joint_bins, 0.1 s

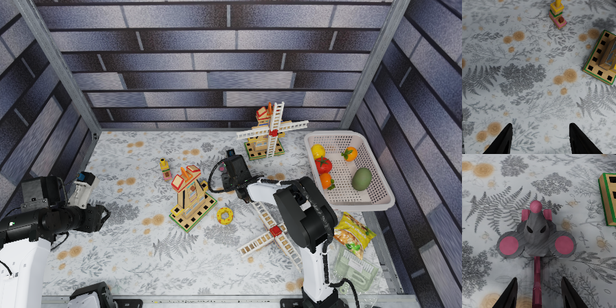R joints 31 115 69 2 11 10, 455 -63 37, 68 20 -70, 29 -96 0, 42. L joints 16 51 59 -66 15 22, 218 322 206, 56 -11 -82, -18 -98 0, 57. Camera -120 -59 874, 64 0 -77, 0 -100 0

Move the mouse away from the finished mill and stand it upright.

128 128 128 128 128 128 98 128 128 128 128 128 128 156
